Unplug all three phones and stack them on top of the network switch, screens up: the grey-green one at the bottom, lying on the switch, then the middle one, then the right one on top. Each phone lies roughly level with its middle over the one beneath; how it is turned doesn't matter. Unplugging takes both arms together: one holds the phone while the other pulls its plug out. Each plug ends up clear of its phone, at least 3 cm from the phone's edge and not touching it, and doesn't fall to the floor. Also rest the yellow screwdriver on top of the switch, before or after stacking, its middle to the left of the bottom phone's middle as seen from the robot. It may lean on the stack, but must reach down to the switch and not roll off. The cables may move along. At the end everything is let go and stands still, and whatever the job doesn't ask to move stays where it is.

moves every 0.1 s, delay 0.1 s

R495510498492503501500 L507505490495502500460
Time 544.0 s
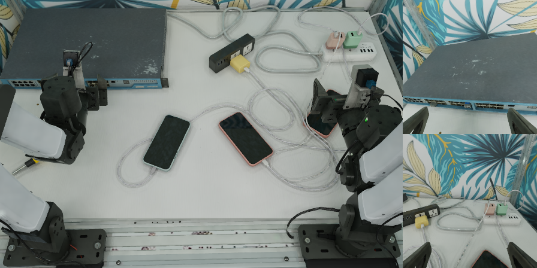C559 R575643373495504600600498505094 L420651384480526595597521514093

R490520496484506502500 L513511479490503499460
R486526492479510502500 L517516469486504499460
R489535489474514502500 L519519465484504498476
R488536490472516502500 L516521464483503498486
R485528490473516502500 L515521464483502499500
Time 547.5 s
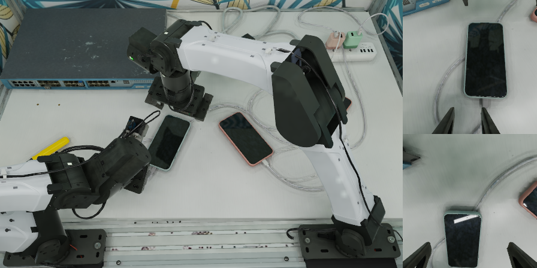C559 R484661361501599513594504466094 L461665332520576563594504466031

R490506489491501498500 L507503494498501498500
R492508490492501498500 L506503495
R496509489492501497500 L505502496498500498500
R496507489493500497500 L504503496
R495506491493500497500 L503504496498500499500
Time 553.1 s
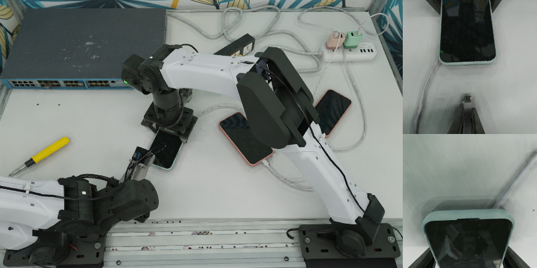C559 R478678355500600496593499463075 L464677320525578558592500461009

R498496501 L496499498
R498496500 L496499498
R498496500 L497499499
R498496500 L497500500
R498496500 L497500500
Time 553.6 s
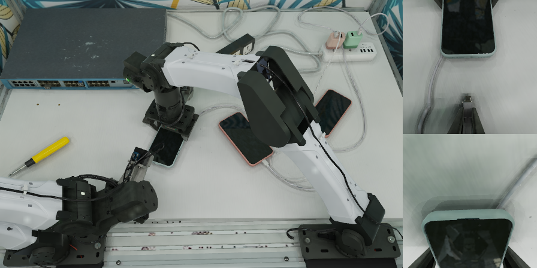C559 R478678357500600497593499463075 L463676319525578558592499461009

R498497499
R498498498
R499498497
R499499496
R500499497 L502499501
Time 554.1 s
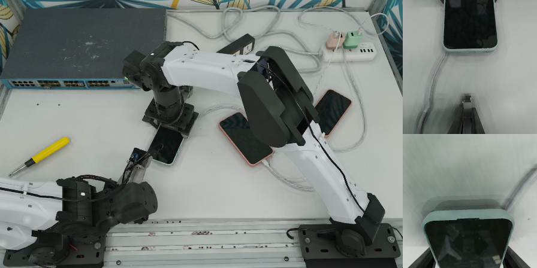C559 R478677358501600499593499464075 L462677319523578558593501462009

R500499497 L502499501
R500499497 L502499501
R499499497 L502499501
R499499497 L502499501
R499499497 L502499501
R499499498
R499499498
R499499498
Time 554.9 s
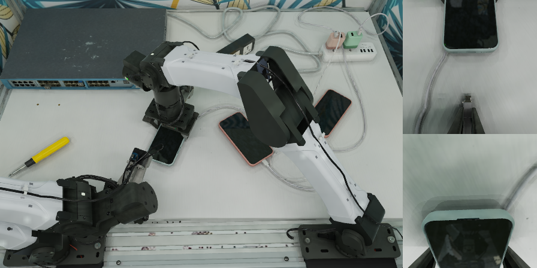C559 R478677358501600499593498463075 L462677319523578558593501462009

R499499498
R499499498
R499499498
R499499499
hold
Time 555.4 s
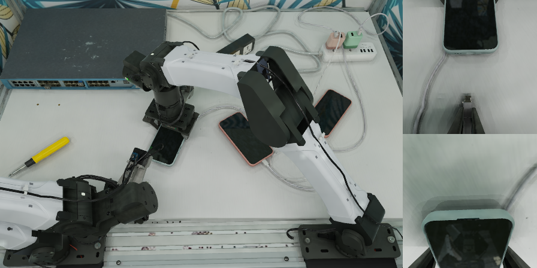C559 R478677357502600499593498463075 L463677319523578558593501462009

hold
R498499499
hold
hold
hold
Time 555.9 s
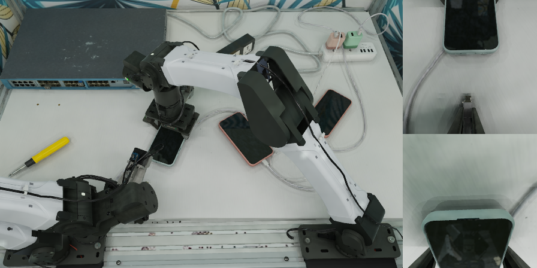C559 R478677357502600498593498463075 L463677319523578558593501462009

R498499500500500500519 L501499500500500500520
R499499500500500500519 L500499500500500500520
R499500501500500500514 L500499500500500500516
hold
R501502500
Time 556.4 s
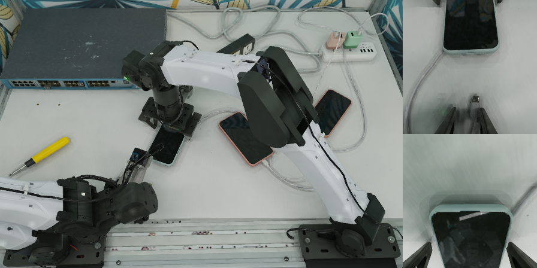C559 R478677357501600499593499463092 L463677319523578558593501462027

R501502500
R504487500
R506472500500499498500
R506470500
R510462506504496500500 L498495500500500501500
R516460509508493501500 L497489500499501502500
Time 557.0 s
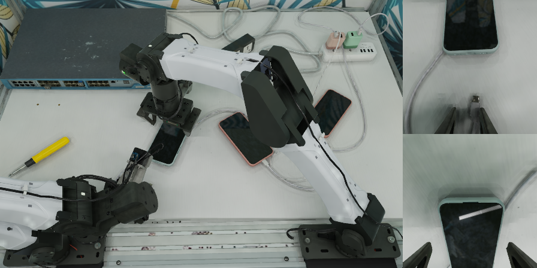C559 R478672357501600498593498464092 L463676319523578558593501462027

R518454514511491502500 L496485500499501503500
R531459513512491501500 L497485500499502504500
R541471511512491499500 L496487500498502505500
R551484508510491496500 L496488500498502505500
R550489511512491497500 L500486503498502502540
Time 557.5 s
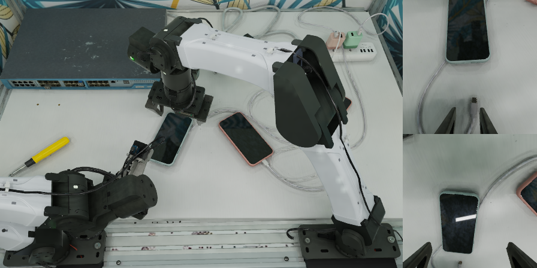C559 R487659357501600506596501473092 L464669320524577559592501461027

R546489512513491499500 L505486505498503500540
R545489512514490500500 L508486507498503499540
R540488510517488501460 L512488513499503498527
R538489508518486502460 L515489518499502498517
R535492500519483503460 L516494523
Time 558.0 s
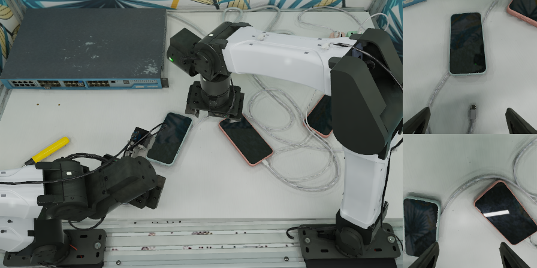C559 R506657356503599515599499484064 L466662324525576559592501460091

R533493495520481503466 L519496524499502498500
R529496490520480504475 L519499524499502497500
R527497488520480504491 L520498524499502496500
R516497495516485503500 L518496518500503495500
R514498493516484503500 L519497518500503495500
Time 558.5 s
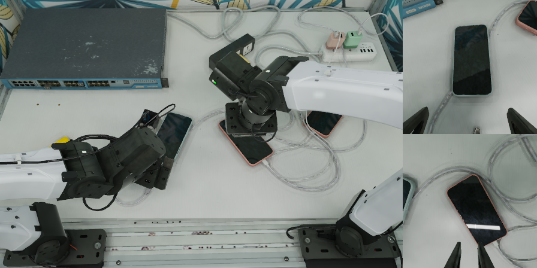C559 R522658347496595530600502507020 L468662334521578559593503463093

R514499489517483503500 L518498520500502496500
R514501489514486502500 L516499517500501496500
R515499488515484503500 L516500520500501496500
R514499489517483505500 L517501521500502495500
R512502490514486504500 L515501518500501496500
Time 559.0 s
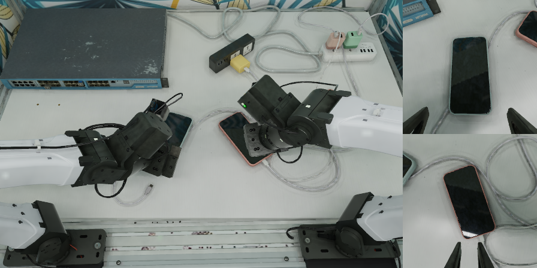C559 R530659339486590541597503526019 L472663341521578559593503463093

R510503491514486504500 L515501518500502496500
R505505495514486504500 L516501517500502495500
R508510491513486503500 L514503519500501496500
R506508493512487504500 L513504515500501496500
R501506498510489504500 L512504512500501496500
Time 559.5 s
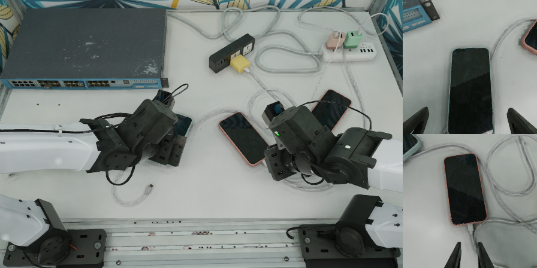C559 R537662332477584549591501542019 L474664347520579559593503464093

R499506500508492504500 L511503510500501496500
R499506501507494503500 L509502510500501496500
R500505502507495504500 L509502509500501496500
R500504503507496504500 L508502509500501496500
R500504503507496504500 L509502508500501496500
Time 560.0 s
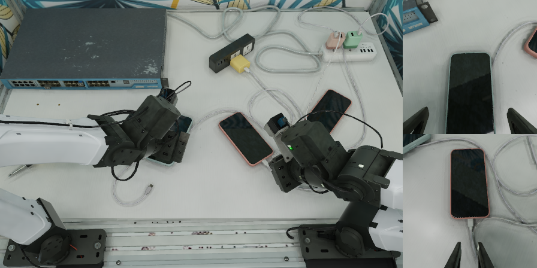C559 R539665330471581551586499551019 L475666350520579558593503464093

R500504502506496504500 L508502507500501496500
R499502504505498504500 L508501506500501496500
R497500505504499503500 L507500505500501496500
R496499505504499503500 L507500504500501497500
R496499505504499503500 L507500503499501497500
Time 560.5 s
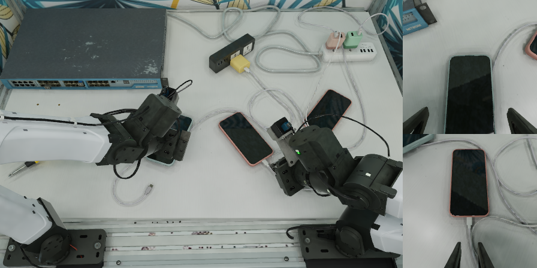C559 R540666329468579552585499553019 L476667351520579559593503464093

R496499505504500503500 L506500503499501497500
R496499505504500504500 L505501502499501497500
R497498505503500503500 L504502501
R498497505503500503500 L503501501
R498497503 L502501500
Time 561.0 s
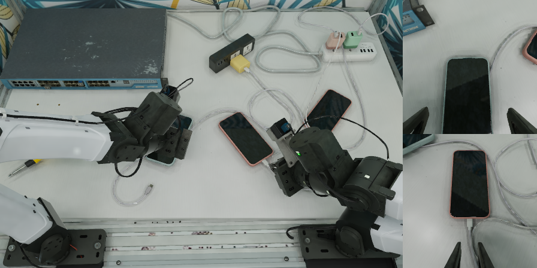C559 R539667330466577554584499554019 L477667352522578558593501464093

R498499501
hold
hold
R501502499
R501502499
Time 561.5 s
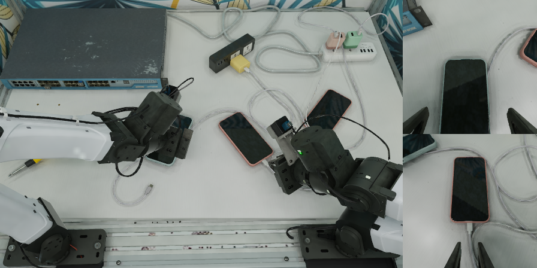C559 R538666331465575555584500554019 L478667352523578558593500463093

R501502499
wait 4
R497503504 L500506504501499500500
R493505509501500501500 L500512508501499499500
R490508513503500503500 L500516510
R488507516505500505500 L501517509502499498500
R488505516505499505500 L502515504
R489503515505500504500 L502514501501501498500
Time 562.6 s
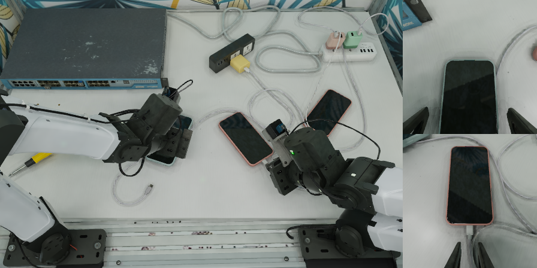C559 R538671332467578553584499554019 L477671354521578558594500465093

R493505509503500503500 L501512499
R497508504502500501500 L500511499500501500500
R498503503 L500508498
R497498504 L500504498
R499497503 L500502499
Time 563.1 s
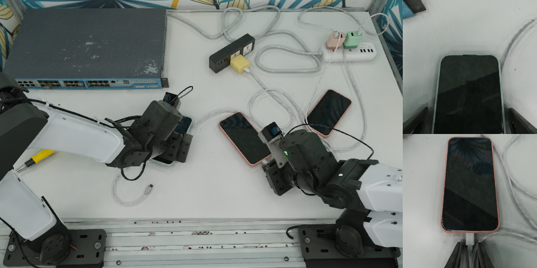C559 R537677333467578553584499554019 L477677355522578558594500465093

R499497503 L499502498
R499498502 L499502498
R499498502 L499502497
R500498502 L499502498499500500471
R500499502 L500501498500500500470
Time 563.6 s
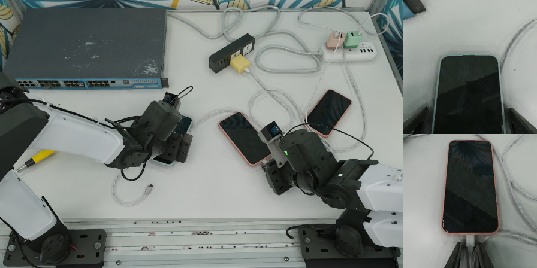C559 R536676334466577554584499554019 L477677355522578559594500465086

L499502498499500500484
L499501499500500501490
L499501499499500501490
L499501499499500501490
L493495499498494502490
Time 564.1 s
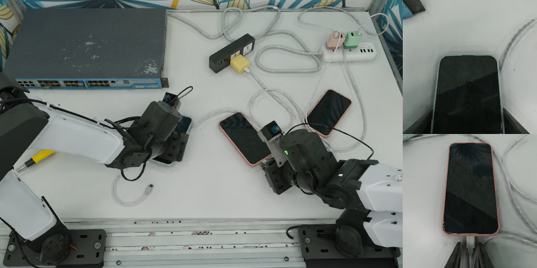C559 R536676334466577554584499554019 L477677354523578559594500465074

L486488500497487504490
L480476504496479505490
L476464509498472505490
L480454519501470503490
L485448526505469500490
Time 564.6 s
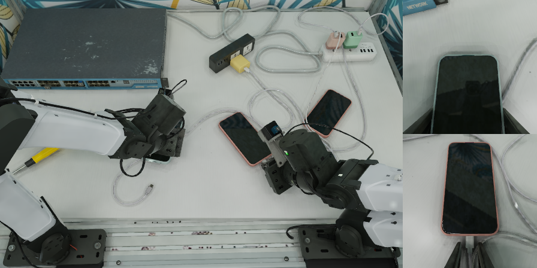C559 R536676334466577554584499554019 L472673355508582556598503480074

L486452532506469499490
L482458535506469499490
L478469539505470500490
L476477541505471501490
L474483543504472502490
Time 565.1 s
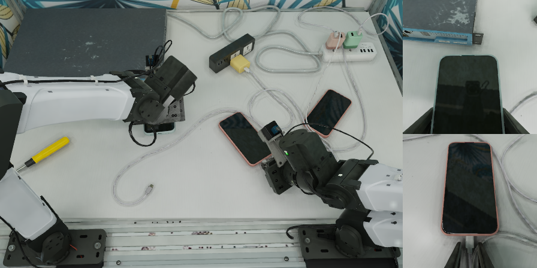C559 R536676334466577554584499554019 L470660367491581558599502514074

L474485545505472502490
L480486534505479501490
L479487533505479502490
L479487534504478502490
L482487532505481502490
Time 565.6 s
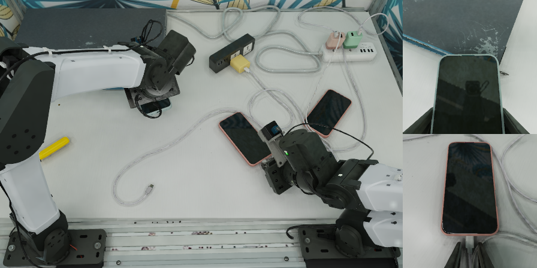C559 R536676334466577554584499554019 L463659380475581553592503540074

L479487533505481502490
L479487529505482503490
L481486531505482503490
L484487523505486503490
L484487517504488504490
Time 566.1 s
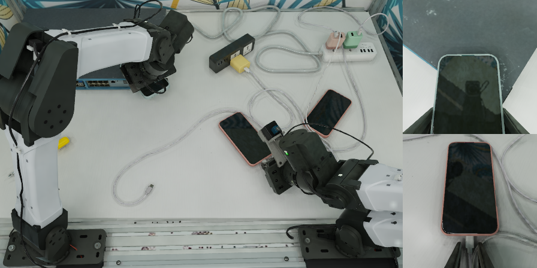C559 R536676334466577554584499554019 L458660392465581547582502558074

L486487515504489504490
L488486518504490504490
L487487517505491504490
L487487514504492504490
L487487513504492504490
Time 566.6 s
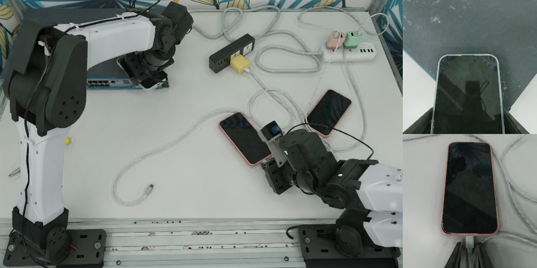C559 R536676334466577554584499554019 L456660397460581544576502565074

L488486514504492504490
L488486514505492504490
L488487511505493504490
L489487508504495504490
L490487506504496504490
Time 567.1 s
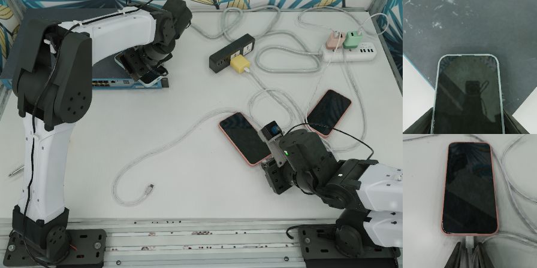C559 R536676334466577554584499554019 L455660400458581542572502569074

L492486506504496504490
L492487507504497504490
L492487507504497504490
L493489505504497503490
L494493503503498503490
